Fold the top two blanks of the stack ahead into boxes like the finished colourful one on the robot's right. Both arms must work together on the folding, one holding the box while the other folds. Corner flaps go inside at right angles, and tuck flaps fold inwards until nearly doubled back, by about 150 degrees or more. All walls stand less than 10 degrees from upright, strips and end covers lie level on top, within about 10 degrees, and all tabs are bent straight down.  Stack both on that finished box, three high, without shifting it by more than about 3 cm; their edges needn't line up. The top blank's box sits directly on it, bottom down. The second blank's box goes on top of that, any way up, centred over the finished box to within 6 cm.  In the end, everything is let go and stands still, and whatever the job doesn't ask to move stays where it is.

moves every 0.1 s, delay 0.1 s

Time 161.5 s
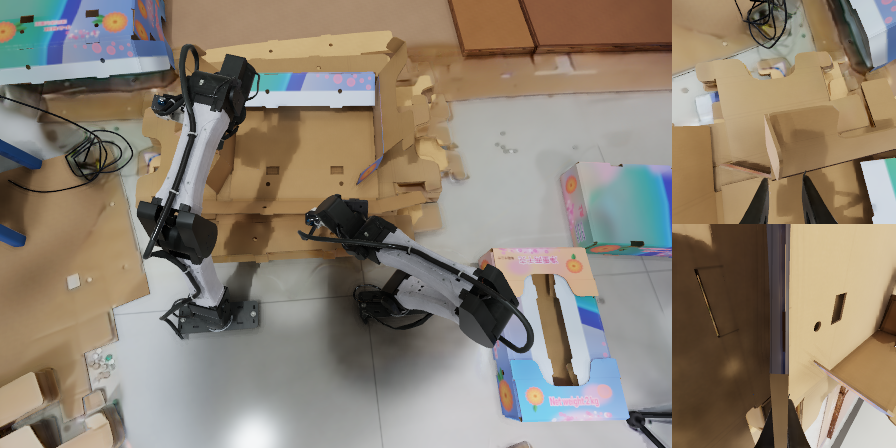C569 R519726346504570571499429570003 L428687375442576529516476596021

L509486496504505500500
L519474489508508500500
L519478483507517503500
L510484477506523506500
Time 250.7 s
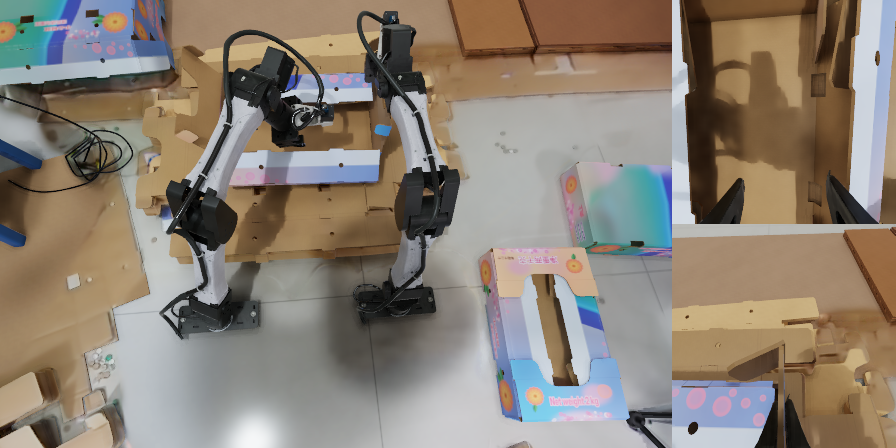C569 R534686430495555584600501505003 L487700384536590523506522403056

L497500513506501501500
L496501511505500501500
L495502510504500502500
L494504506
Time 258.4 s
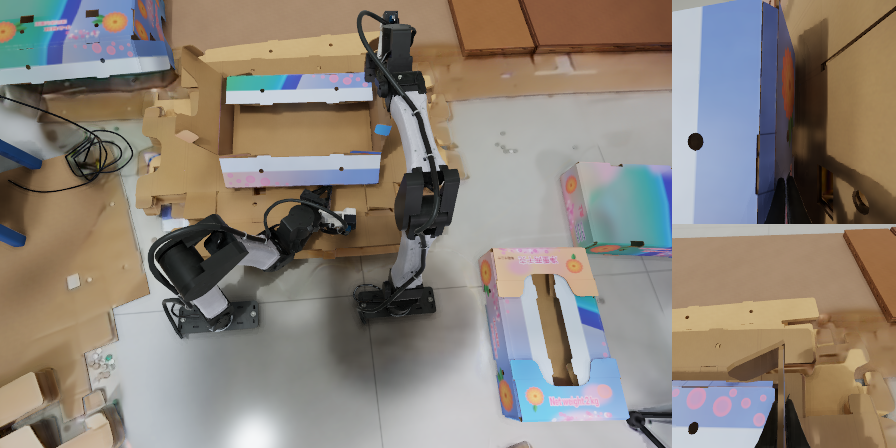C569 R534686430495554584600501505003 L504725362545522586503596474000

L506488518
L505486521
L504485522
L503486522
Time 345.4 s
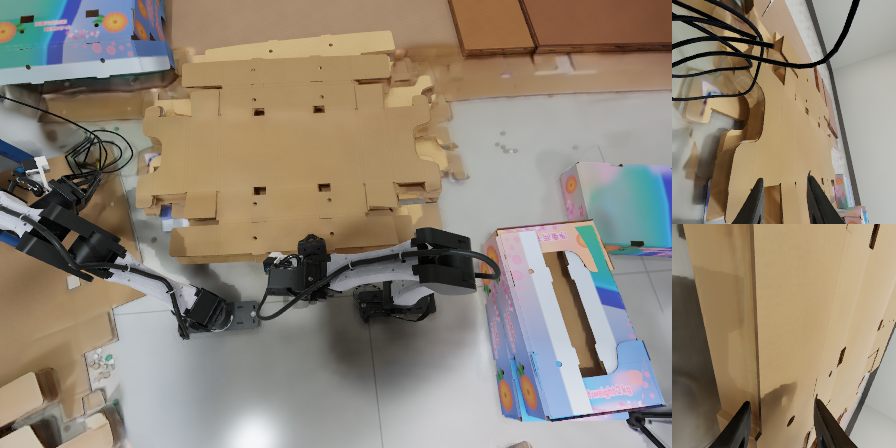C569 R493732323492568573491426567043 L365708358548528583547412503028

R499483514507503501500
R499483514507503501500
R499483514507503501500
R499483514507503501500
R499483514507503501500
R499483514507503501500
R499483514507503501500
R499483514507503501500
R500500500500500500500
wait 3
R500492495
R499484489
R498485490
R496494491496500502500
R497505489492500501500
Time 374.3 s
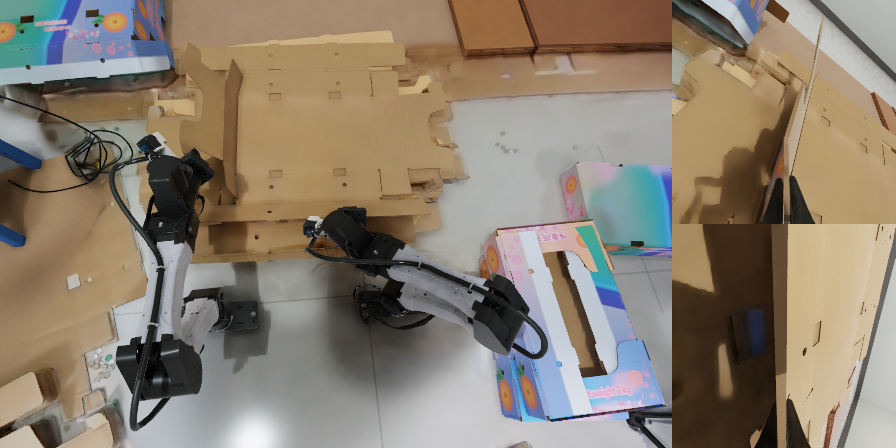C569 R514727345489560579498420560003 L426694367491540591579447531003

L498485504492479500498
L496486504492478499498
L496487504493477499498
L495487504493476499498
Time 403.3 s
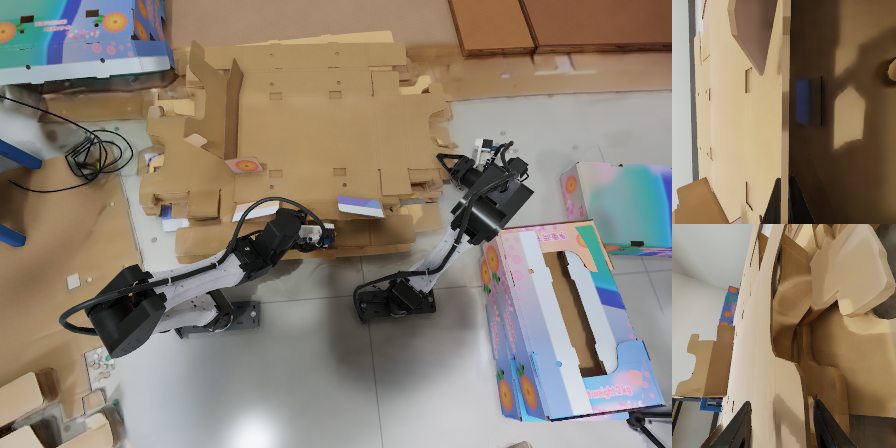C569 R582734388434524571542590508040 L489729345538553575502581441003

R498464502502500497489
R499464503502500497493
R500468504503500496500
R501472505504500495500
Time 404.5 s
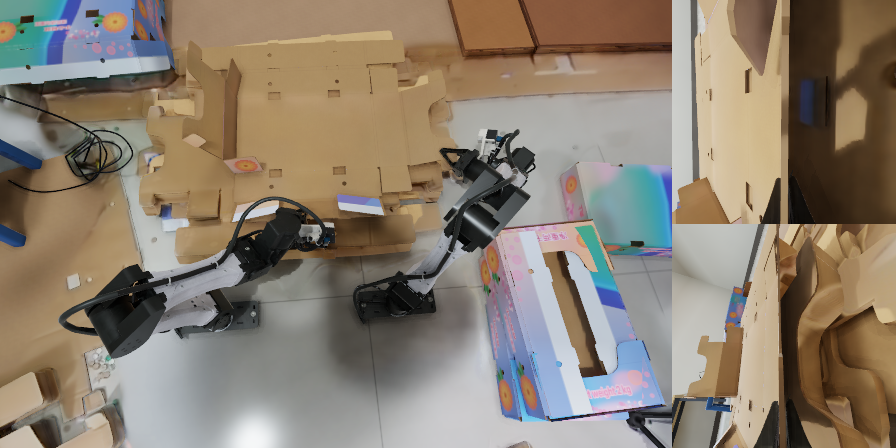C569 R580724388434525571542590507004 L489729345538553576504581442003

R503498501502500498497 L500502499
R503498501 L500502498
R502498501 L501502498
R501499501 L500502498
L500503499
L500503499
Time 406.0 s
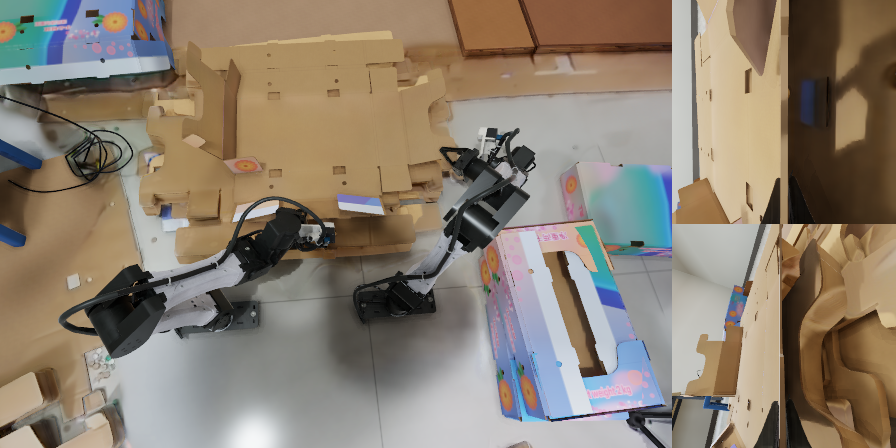C569 R580723388434525571544589509003 L489728345538553576504581442003

R490466496501502483497 L500503498
R487465493501503482497 L500503498
R485472492499504483498 L500504498
R482478491498505484498 L500503498
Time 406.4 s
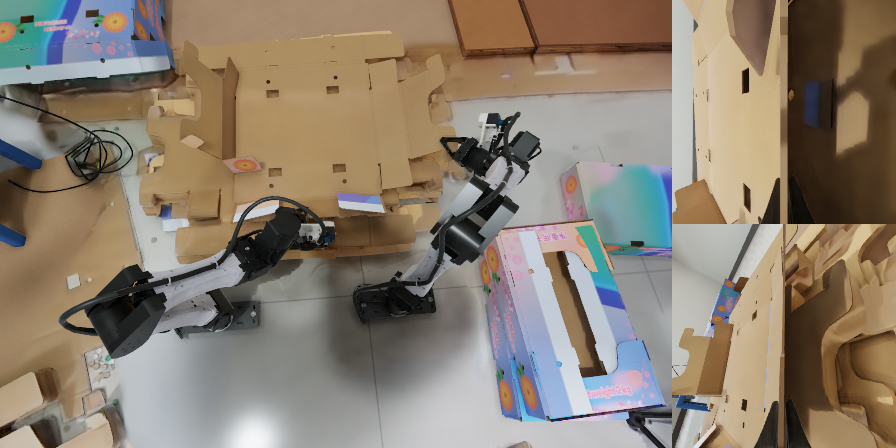C569 R576710388440533572560578514003 L489728345539552576506581442003

R479484491496505485498 L500504498499502503497
R475487491496505486498 L500504498500502503497
R472490492495505487498 L500503498
R471491492495505488498 L499503498
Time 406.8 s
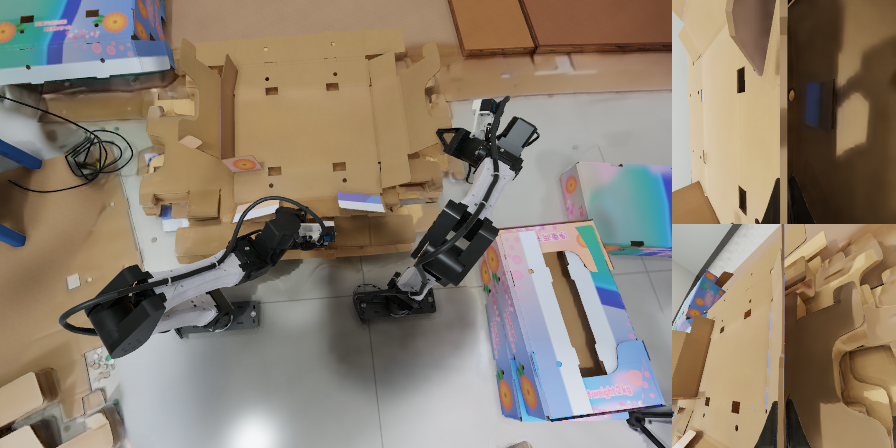C569 R570699386451543576577562514003 L489728346539552576506581442003

R468495493495505489498 L499503499
R466498493495505489498 L499503499
R464502494494504492498 L500502499
R464505494494504495498
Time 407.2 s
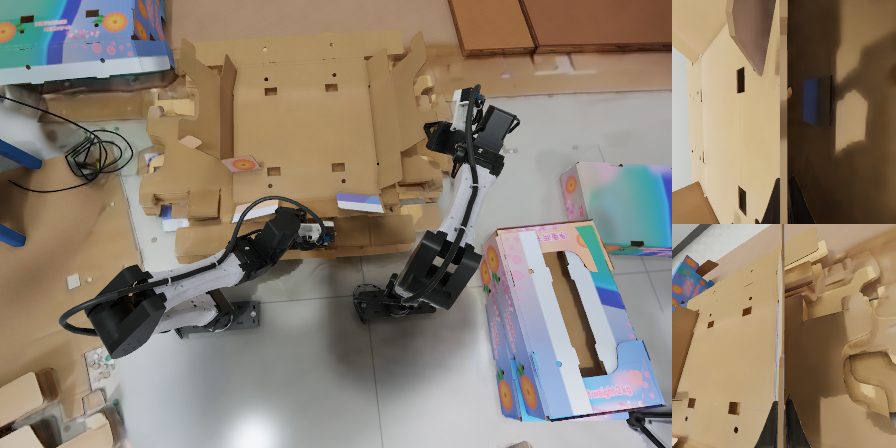C569 R560692385462551577588546513003 L488728345538552576505581442003

R475510496494504499498
R487514497494503503498
R494516498495503504526
R496516498495502505526 L502499500
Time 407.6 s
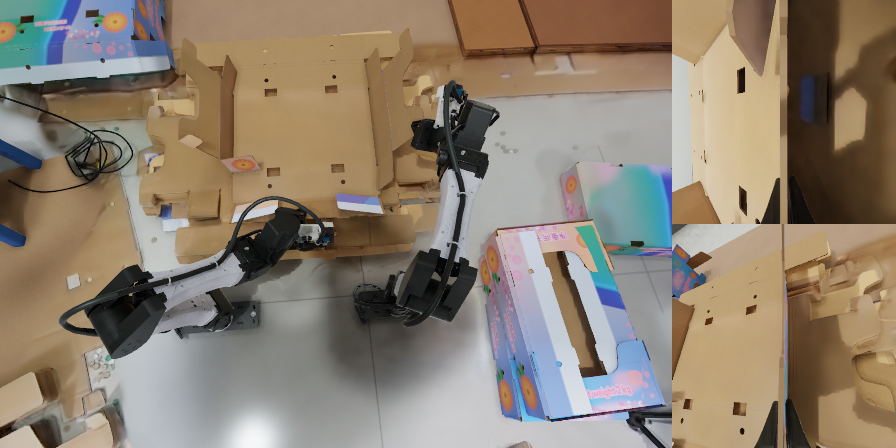C569 R553689384466553578591540512007 L488729345538553576503581442003

R495519496493502505516 L501498501
R495524495491502506500
R495524496491501505500
R497519497493501504500
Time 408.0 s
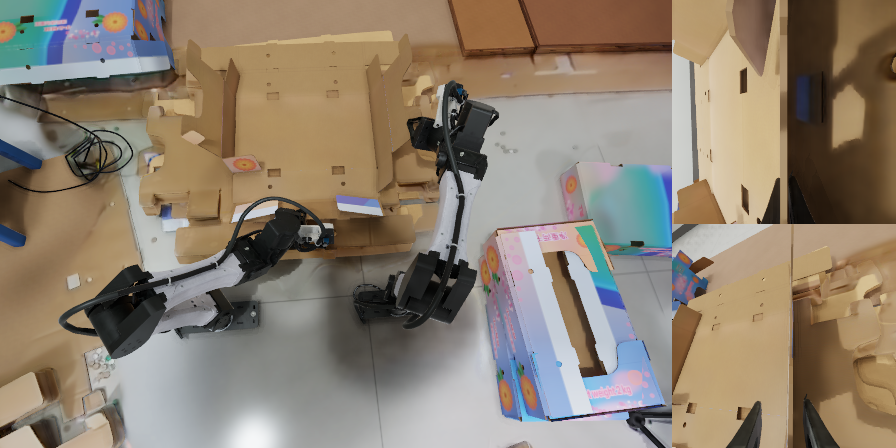C569 R553689384466552578590541511027 L488729345538554575502581441003

R503505488496501502500
R509494479497501501500
R513482472
R515469471505498498500
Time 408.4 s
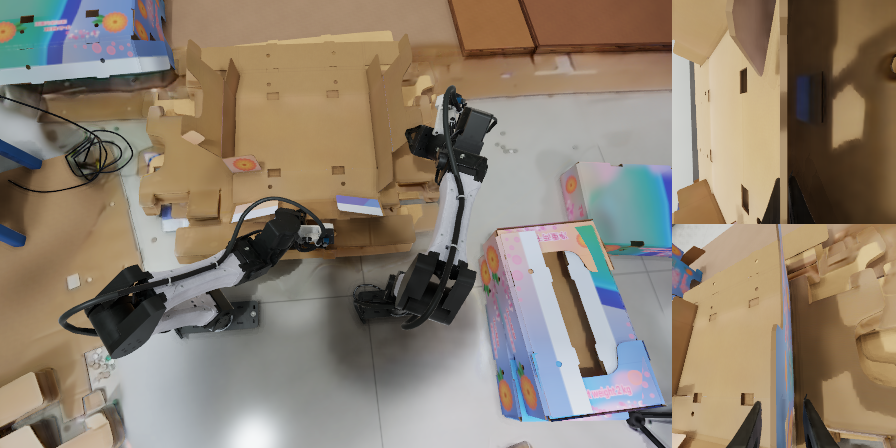C569 R553694379466559573589546504027 L488729345538554575502581441003

R507471475513503498506
R499480478520509498506
R494492482514507501500
R496504483508510505507
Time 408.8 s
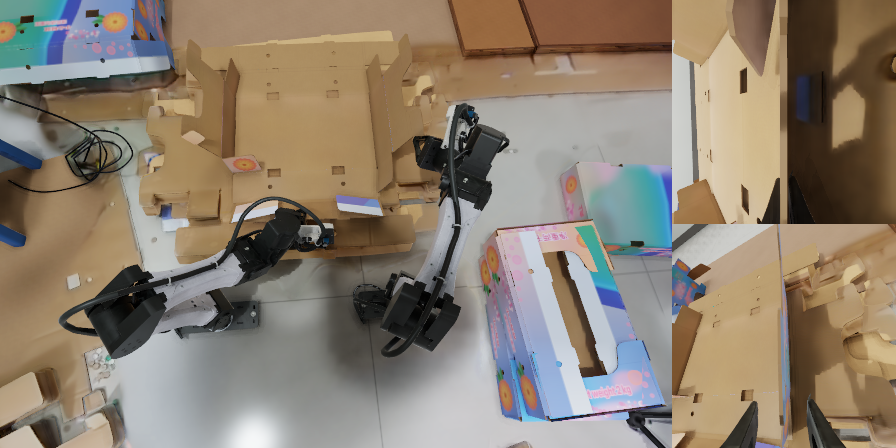C569 R555688370471549582590543506033 L488729345538554575502581441003

R500508488508512505507
R500510486507514505500
R500503490505510504500
R502502493504509503506
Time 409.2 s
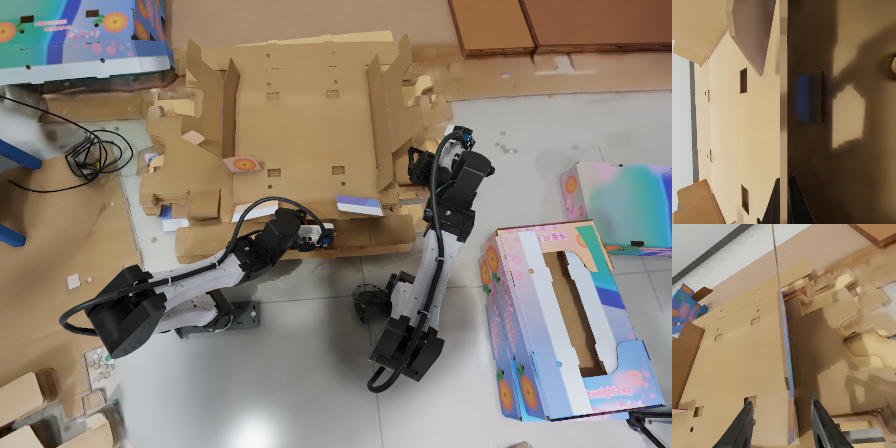C569 R554690365479539589589546500039 L488729345538554575502581441003

R503502495505508502506
R502505494504508502500
R502503493505508502500
R502501493505508501500
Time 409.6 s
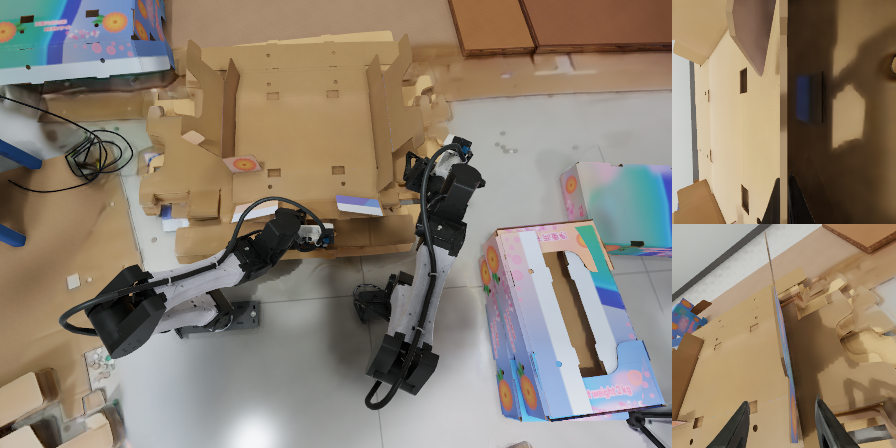C569 R553692363484535592587549496045 L488729345538554575502581441003

R502502494505508501500
R503501496504507501500
R505501498502506500500
R505499500501504500500
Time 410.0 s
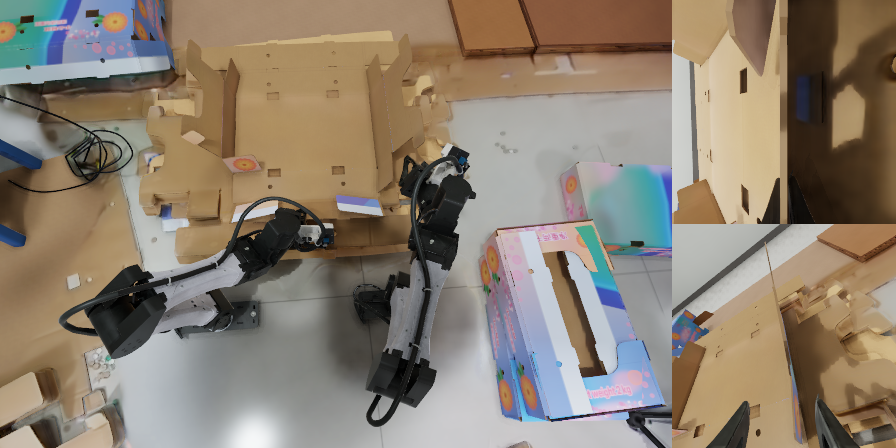C569 R553692361489530595586551494045 L488729345538554575502581441003

R504497501
R503497501
R502497501
R502498500
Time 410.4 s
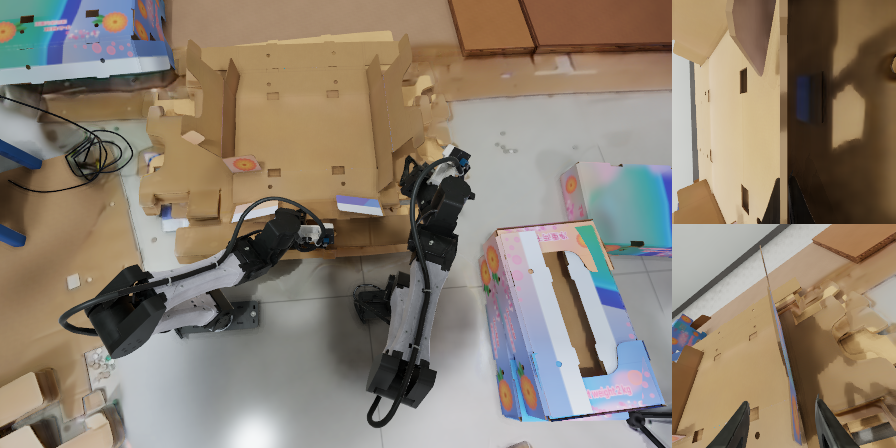C569 R553692361491529595586551492045 L488729345538554575502581441003

hold
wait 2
R503495509501497494500
R506491517502494490500
R506491525501492489491
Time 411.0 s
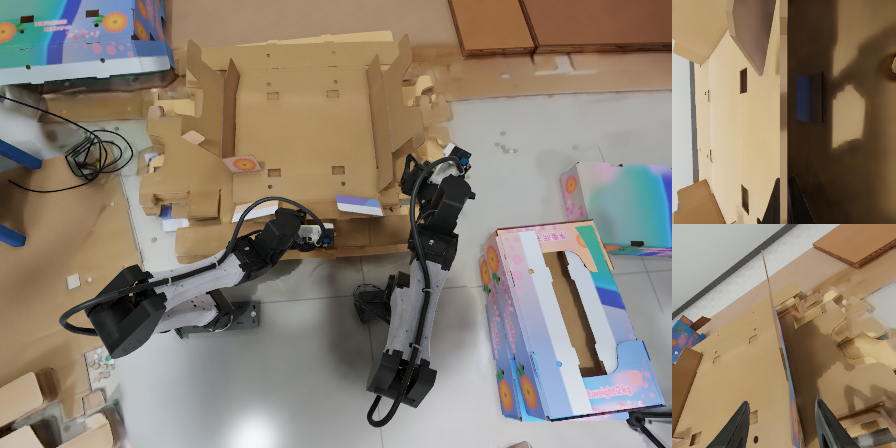C569 R554692362491528595587549493045 L488729345538554575502581441003

R504486528502492489491
R499482529503493492490
R497483527503495495495
R496486520503497497500
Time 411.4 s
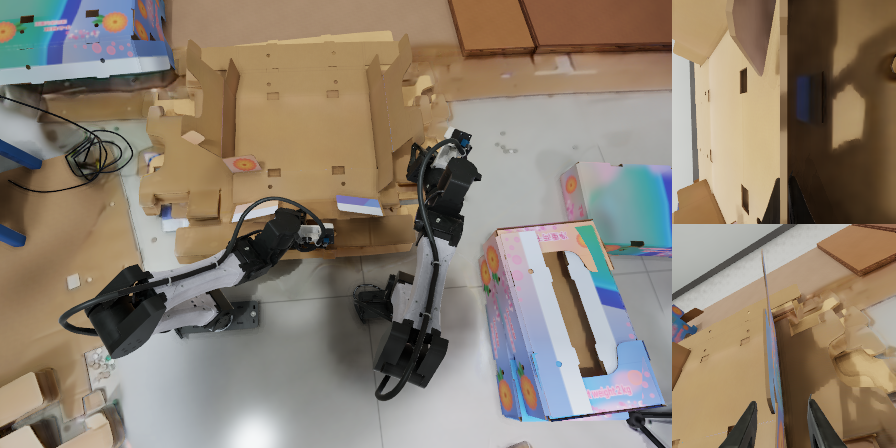C569 R556691371489530595591542497033 L488729345538554575502581441003

R498488511502499498500
R499488505502499498500
R500486504503499498468
R499487503503499498468
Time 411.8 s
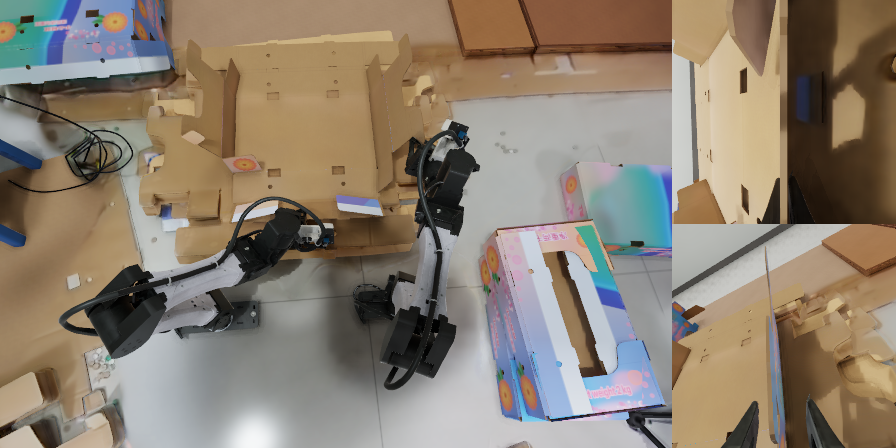C569 R556692374487531594591541499021 L488729345538554575502581441003

R499487503502499498490
R500488503
R500488503
R500490502
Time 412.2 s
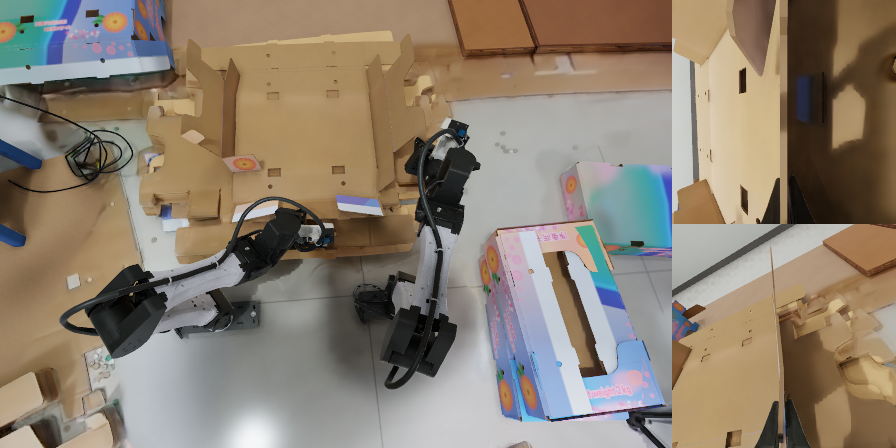C569 R555691375487531594591541499003 L488729345538554576502581441003

R495491501501503501498
R490492501499506504498
R493493500500506504498
R495495499499508506498
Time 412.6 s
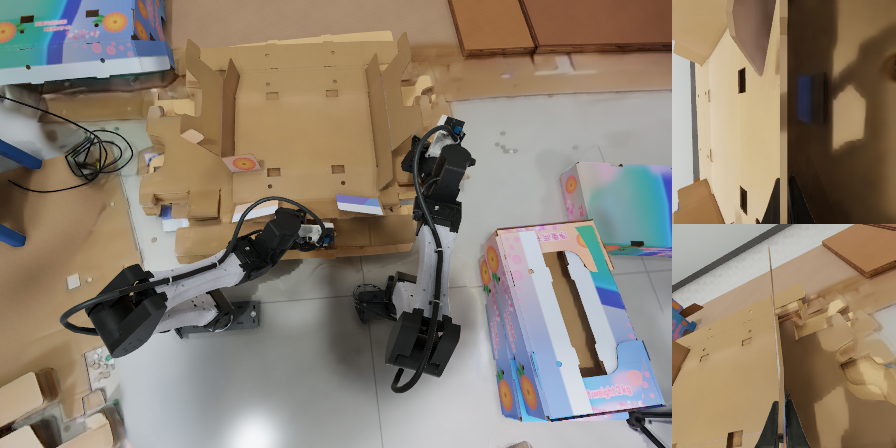C569 R553690375488532594592540498003 L488729345537553576503581442003

R495497499498508507498
R494497499498508508498
R495498499498508508498
R494498499498508508498
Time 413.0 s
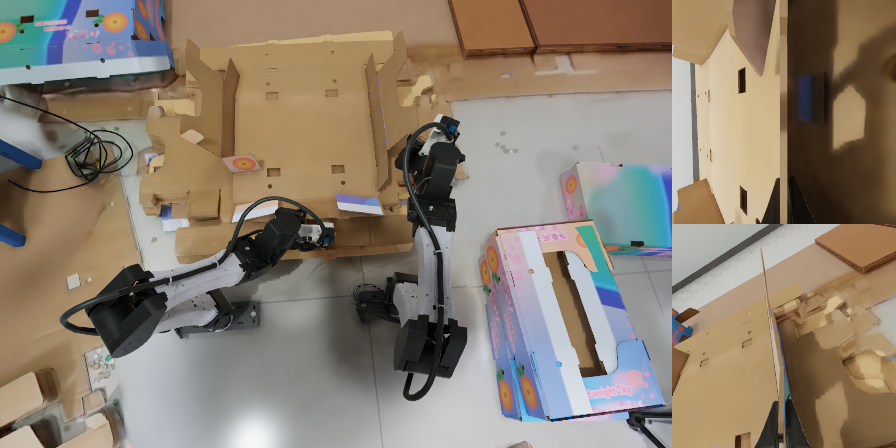C569 R550689375493534594590542492003 L488729345537553576503581442003

R494498499498508509498
R496499499498508508498
R499499499499506507498
R500498500500504506498
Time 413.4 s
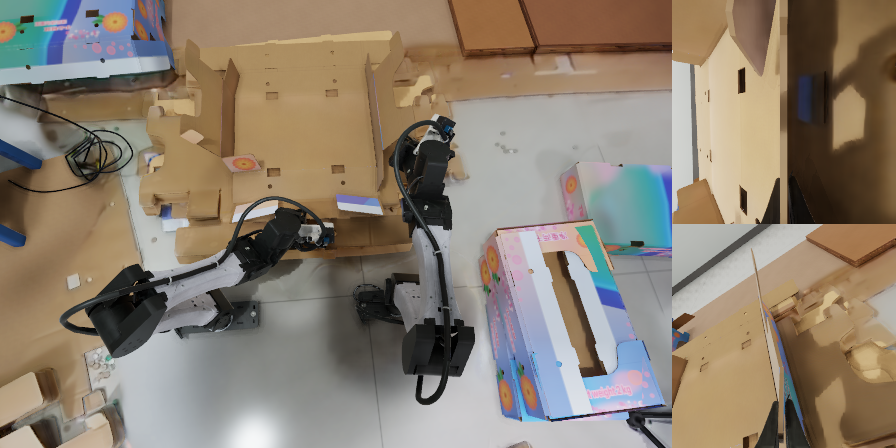C569 R548689375497537593588544485003 L488729345537553576503581442003

R500498500500503505498
R498498500501502505498
R498498500501501505498
R498498500501501505498
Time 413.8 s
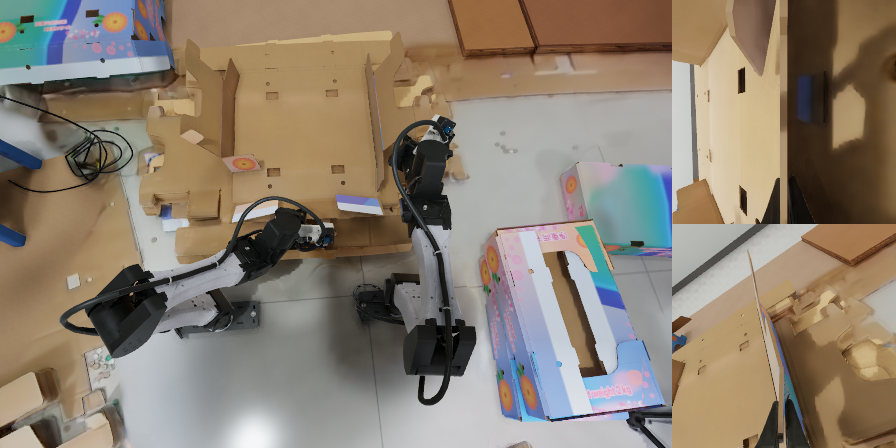C569 R549689375499537593588545483003 L488729345537554576503581441003

R498498500501500504498
R497498500501499503498
R497498500501499503498
R497498500
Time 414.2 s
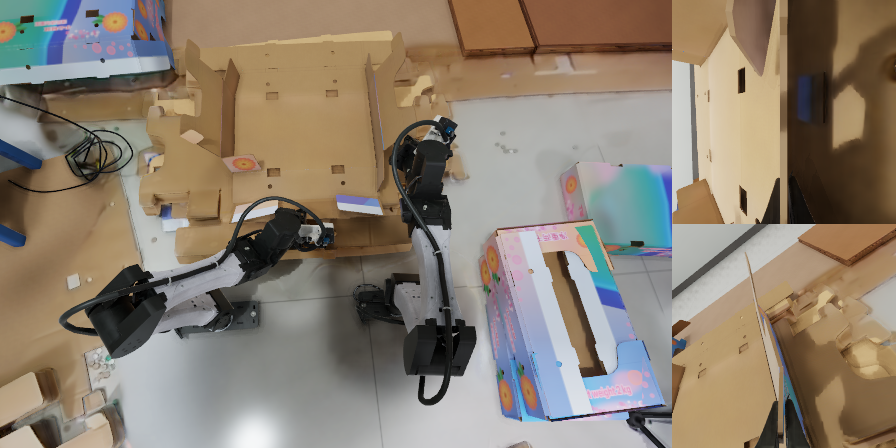C569 R549689375500537593587546481003 L488729345537554576503581441003

R497498500
R496499500
R496499500
R497499500
R497499500
R494499500498502502498
R492499500495507502498
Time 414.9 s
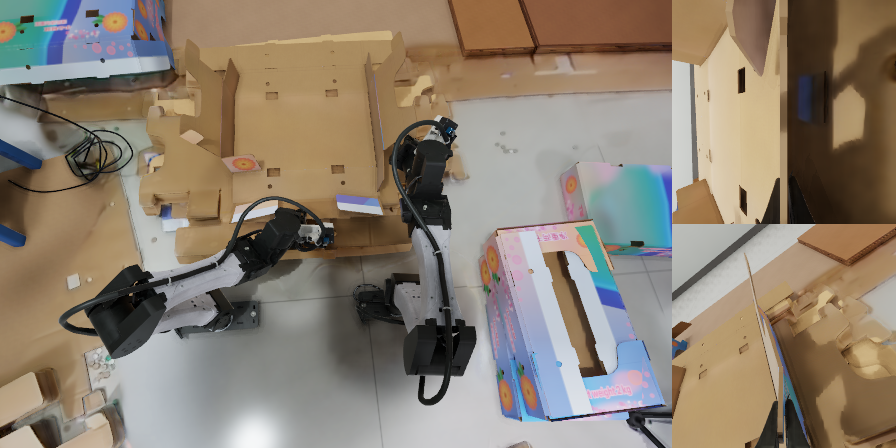C569 R549689375501537593586547481003 L488729345537553576503581441003

R490498500494511502498
R489499501493512503498
R493499501491515504498
R495498501489518504498
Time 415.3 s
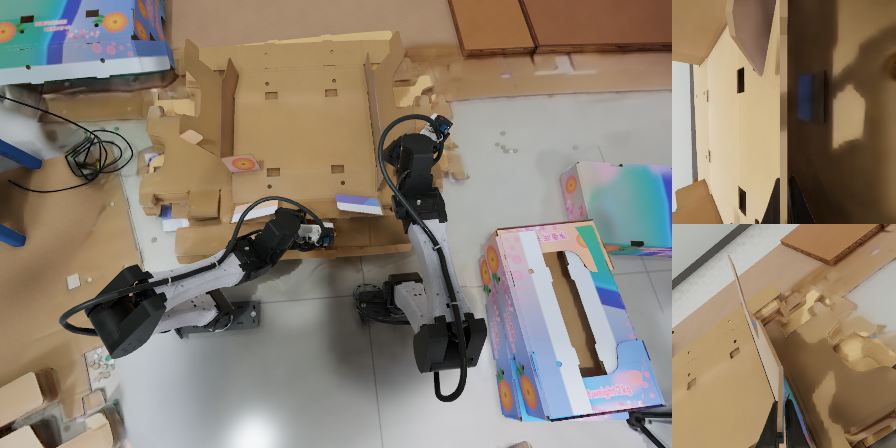C569 R548689375512542590583544467003 L488729345537554576503581441003

R496498502489520503498
R497499502489522502498
R498499501489522502498
R499499501489523501498
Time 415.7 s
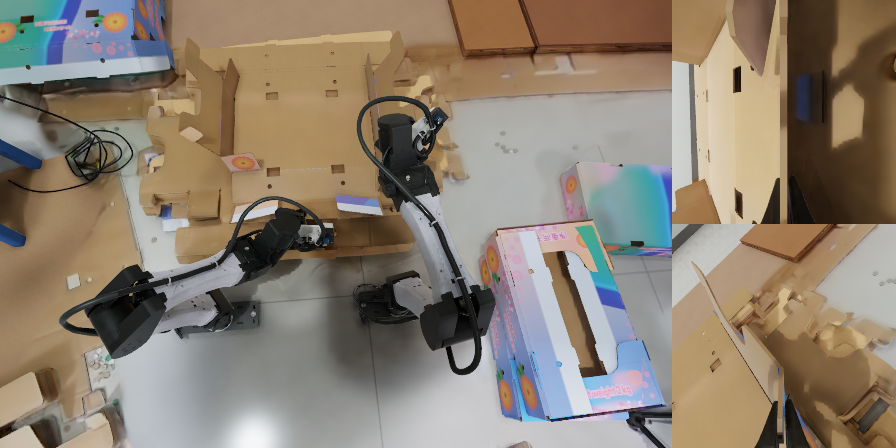C569 R547687376531554578573539444003 L488730345537554575503581441003

R499500501489523500498
R499500502490523500498
R498500503490523500498
R498500503491523500498
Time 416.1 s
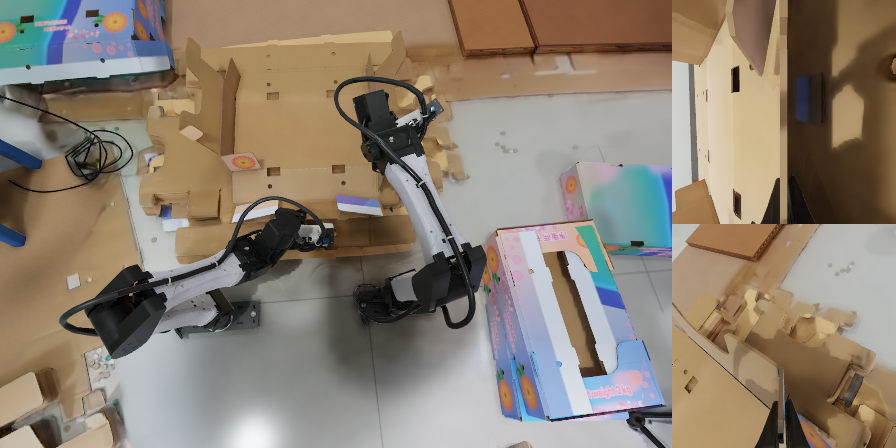C569 R547686376548564559556529423003 L488730345538554575502581441003

R498499504491523499498
R497499505492522499498
R497499505496515498498
R498500504500508498498
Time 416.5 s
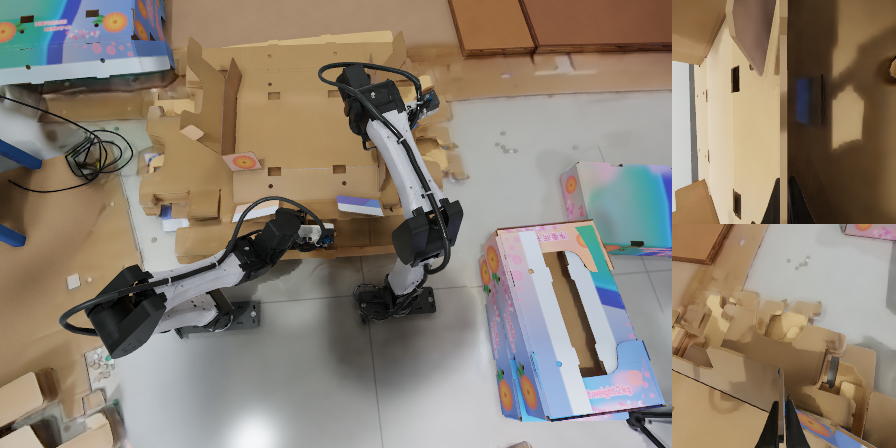C569 R547686376560571537535517408003 L488729345538554575502581441003

R499499502501503498519
R500498502501501497519
R504499500498499493512
R509501498494497489500 L498500502
